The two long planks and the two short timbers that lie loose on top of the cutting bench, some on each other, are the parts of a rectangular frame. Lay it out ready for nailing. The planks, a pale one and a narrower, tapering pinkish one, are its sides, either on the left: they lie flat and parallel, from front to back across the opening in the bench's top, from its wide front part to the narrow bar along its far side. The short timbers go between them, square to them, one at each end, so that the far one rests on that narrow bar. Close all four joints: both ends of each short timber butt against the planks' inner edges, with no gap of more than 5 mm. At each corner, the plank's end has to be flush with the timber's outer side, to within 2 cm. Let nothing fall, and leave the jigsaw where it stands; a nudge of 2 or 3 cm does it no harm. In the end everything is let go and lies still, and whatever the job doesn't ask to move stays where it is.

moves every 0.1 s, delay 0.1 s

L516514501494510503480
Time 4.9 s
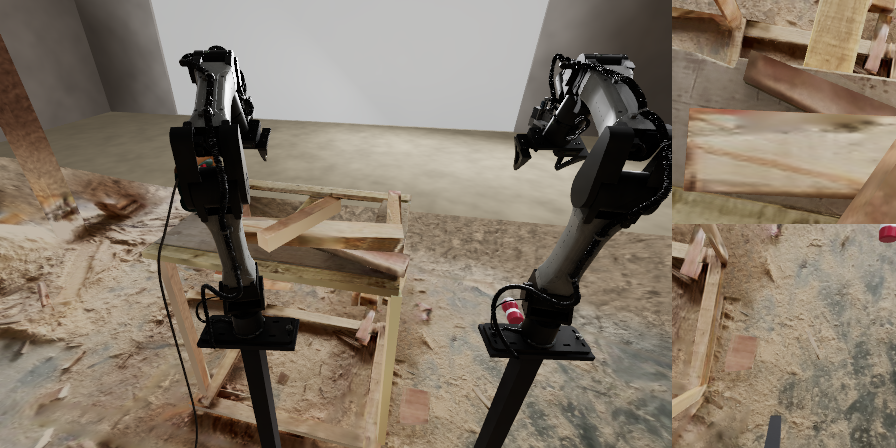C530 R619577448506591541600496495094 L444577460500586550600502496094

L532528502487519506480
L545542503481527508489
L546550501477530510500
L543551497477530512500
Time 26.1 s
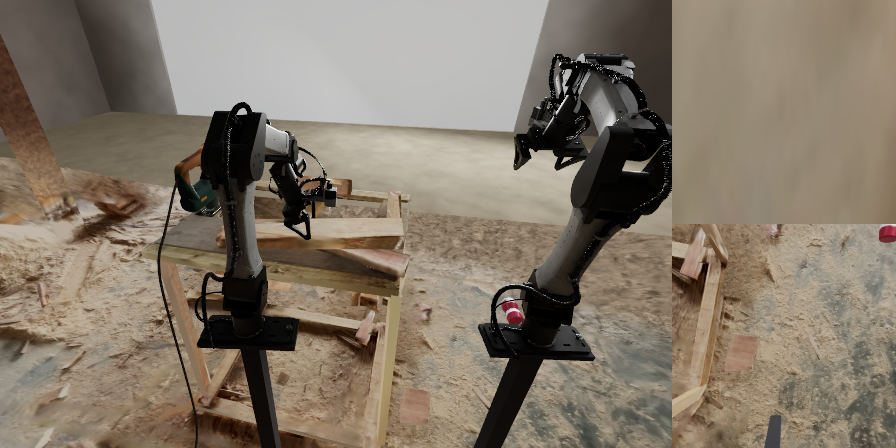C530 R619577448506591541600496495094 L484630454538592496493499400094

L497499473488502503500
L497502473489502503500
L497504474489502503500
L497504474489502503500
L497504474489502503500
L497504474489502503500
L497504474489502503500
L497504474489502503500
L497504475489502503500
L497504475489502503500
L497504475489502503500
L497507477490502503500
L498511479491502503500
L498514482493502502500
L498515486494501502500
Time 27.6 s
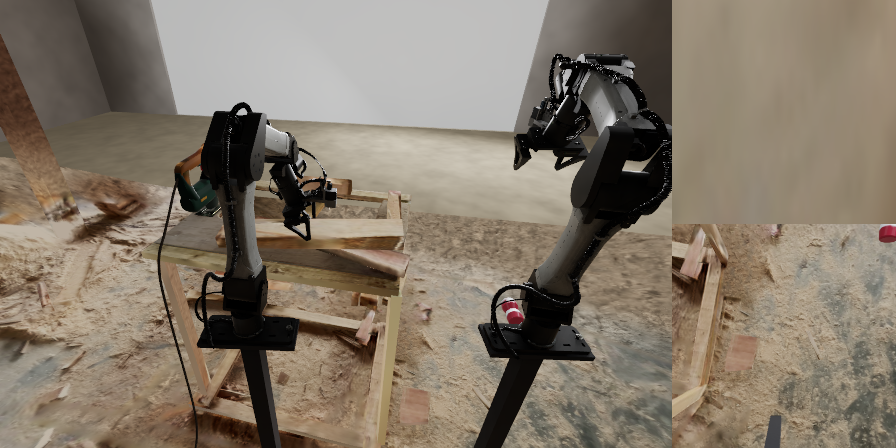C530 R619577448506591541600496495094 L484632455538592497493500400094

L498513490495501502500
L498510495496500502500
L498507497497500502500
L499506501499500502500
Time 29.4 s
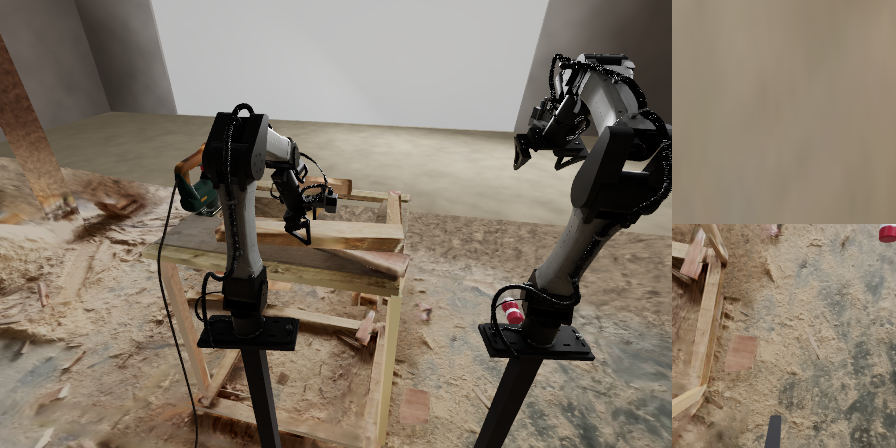C530 R619577448506591541600496495094 L484635455537593497492500400094

L497500489494500501460
L500479492496499498460
L502458496499498496460
L502442501502495494460
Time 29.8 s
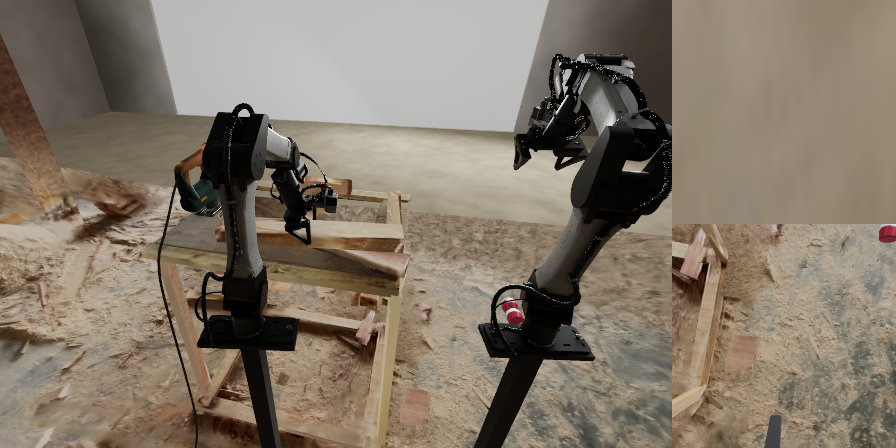C530 R619577448506591541600496495094 L483635454536593496492499400091

L504427512508493491490
L504424527514488489490
L500427535517484489490
L492435538517479489490
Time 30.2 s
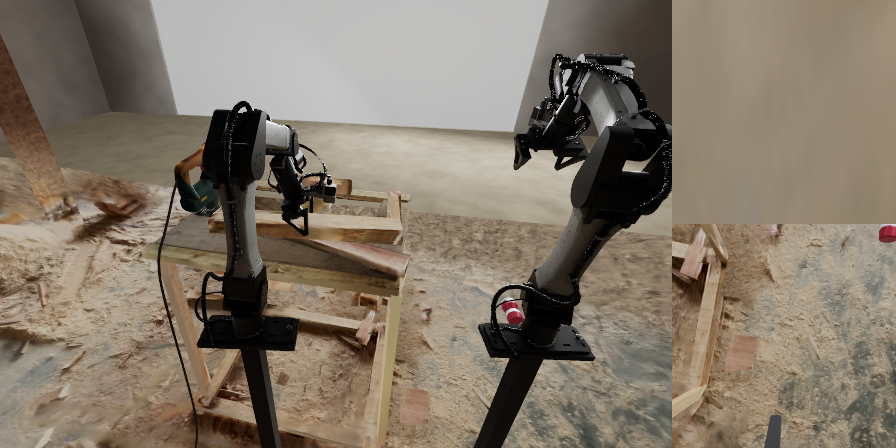C530 R619577448506591541600496495094 L481625455534594495499495400091

L488440538516475489490
L483445542516472490490
L480448547517470491490
L478449551518469492490
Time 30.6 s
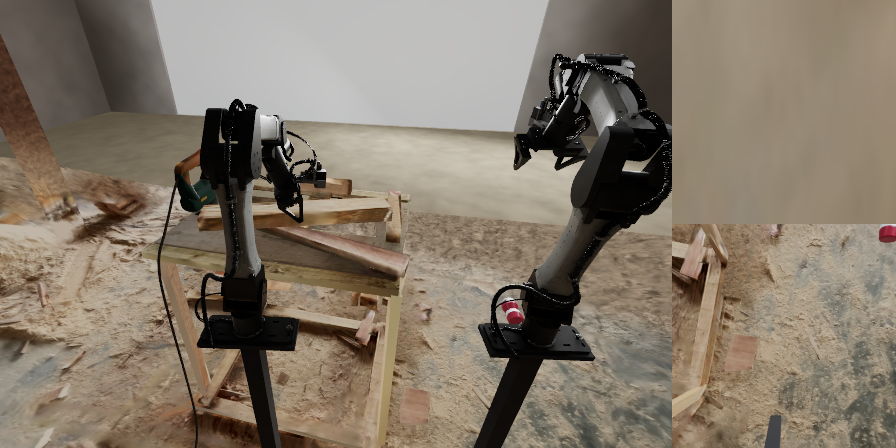C530 R619577448506591541600496495094 L475620462534594503521495402091

L476451555519468493490
L474453561521468493490
L472455564522468494490
L469455568523469494490
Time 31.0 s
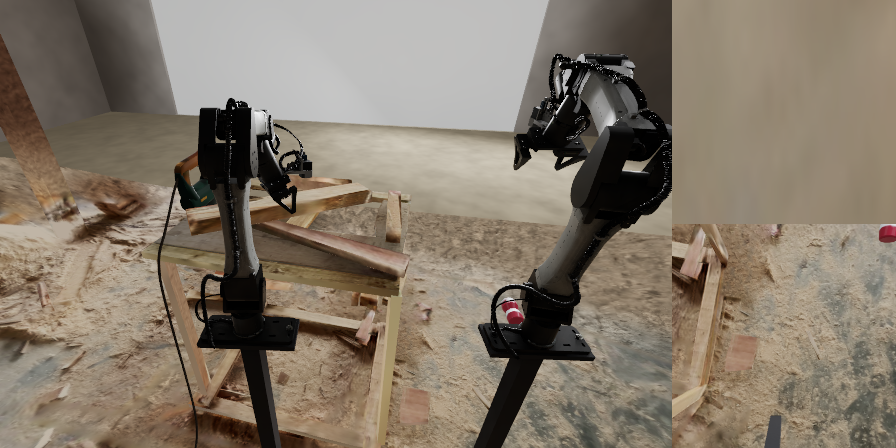C530 R619577448506591541600496495094 L465618470530595512553494416091

L466453571524470495490
L462451574525471496490
L460449576526471497490
R480509514503501500482 L457449577527472498490
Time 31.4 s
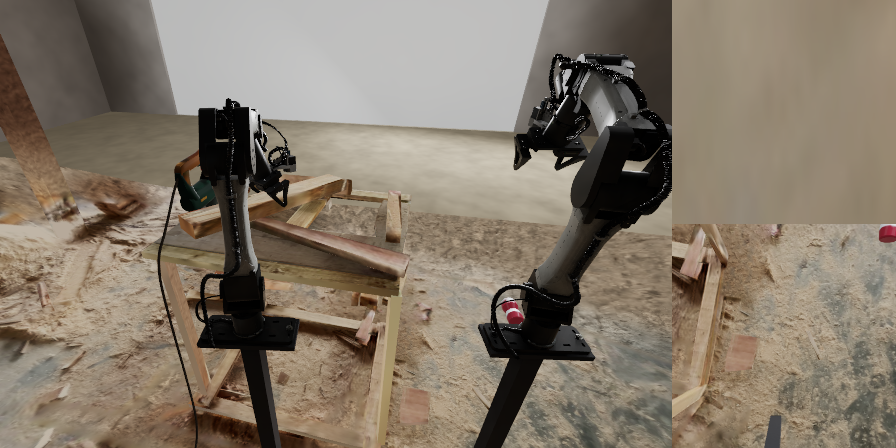C530 R619577448506591541600496495094 L453619482524595520576494435091

R461519527507502499482 L455448577527472499490
R446526539510504499490 L452447577527472500490
R448522545514509498500 L449445578528472501490
R454515551518513498500 L449443578529473502490
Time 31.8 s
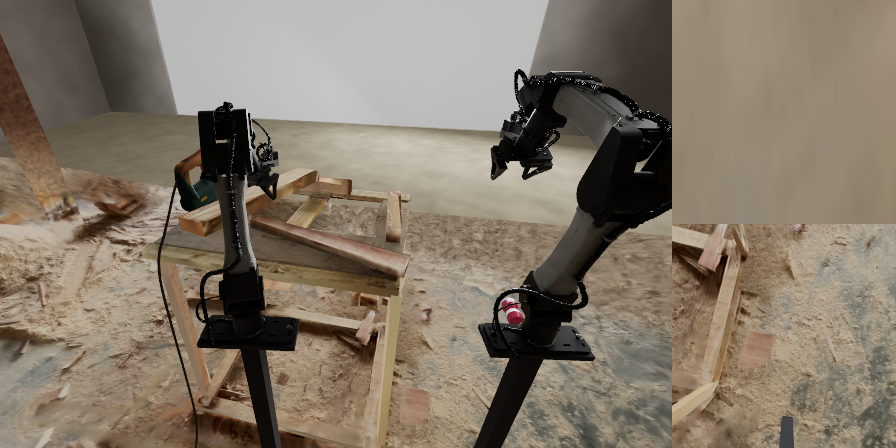C530 R601587454503591541600496501076 L440621496516595525590496458091

R455514555519515499500 L448440577530475503490
R454519557518515499500 L452440574531478503490
R453522557518514499500 L455441570531481504490
R452521556519514499500 L462445563531486505490
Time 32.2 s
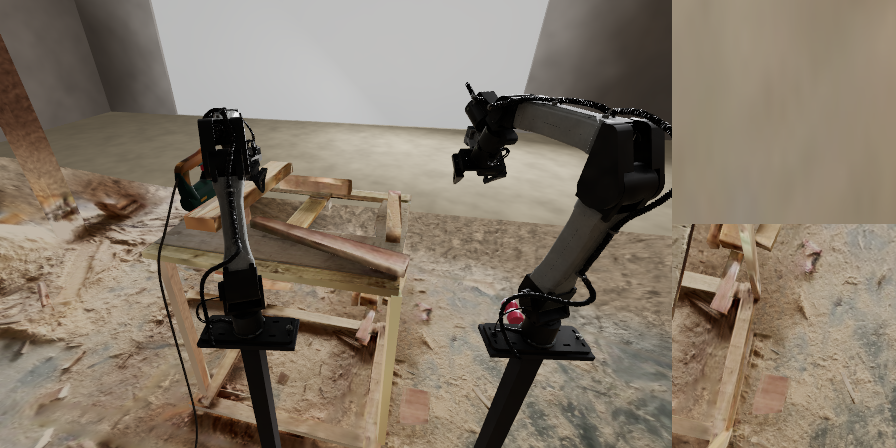C530 R586594466506586550600495496076 L429622509509595531597499477091

R451519556519513500500 L467448560531490506490
R450518556519513500500 L474453553530494507490
R449518555519512500500 L477455551530497507490
R452513553519511501500 L481459548530500507490
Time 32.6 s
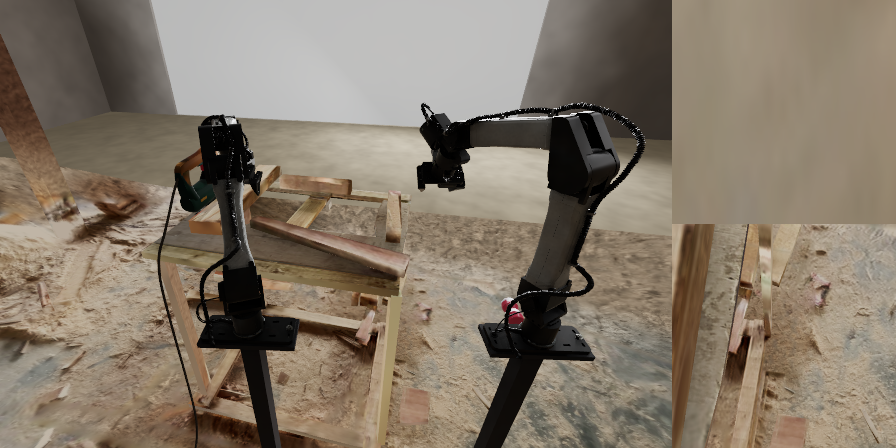C530 R566609481512581558599492490076 L423629514505595531599500486091

R454508552520510502500 L484466545529502507490
R462508547518509502500 L488467540527505506490
R468512543515508502500 L491461539527507506490
R476514535512507502500 L491452543529508506490
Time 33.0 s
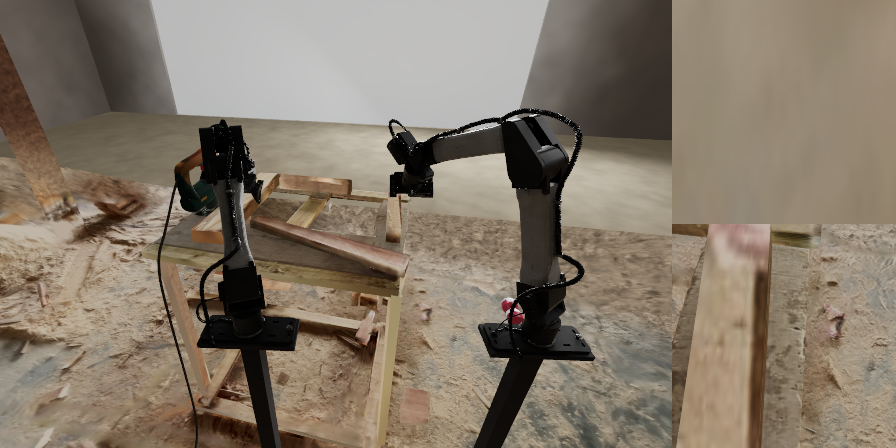C530 R552618493515574565599493485076 L423637514505595529599500485091

R481514529510506502500 L493451543529509506490
R487507522508505501500 L494457539526508505490
R489501518508504501500 L495463535523507504490
R493495514507504501500 L496475526517506503490
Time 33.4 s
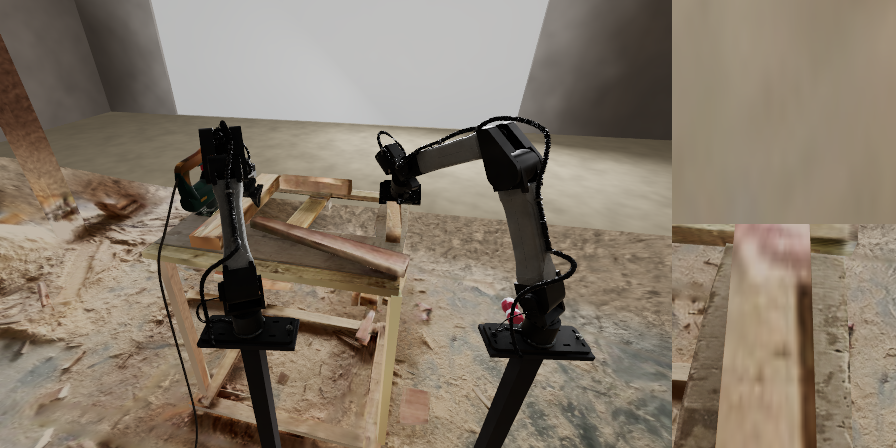C530 R548624498516573567598494483076 L422640515505595532598501482092

R495492511507504501500 L498488519511505502490
R496493510506503500500 L499497513507504501490
R497494509505503500500 L500505507503504500490
R497495508505503500500 L500504507504504501490
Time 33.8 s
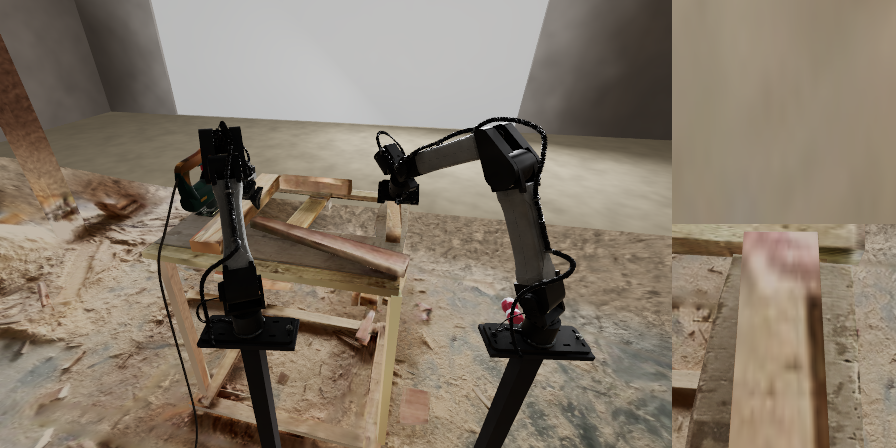C530 R548624499515572568598496482076 L422642515505594533598501481092

R497495508505503499500 L500503508504504501490
R498496506504503499500 L500503508504504501490
R499497503502502499500 L500503507504504500490
R500498502 L500503507504504500490
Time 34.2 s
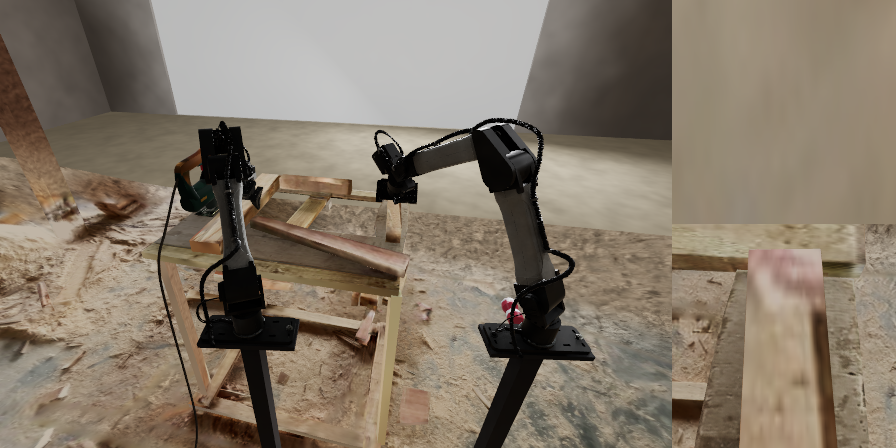C530 R547623501517569570598496480076 L422642515505594533598501481092

L500503508504504500490
L500503508504504501490
R501502499 L500503508504504500490
R501502499 L500503508504504500490
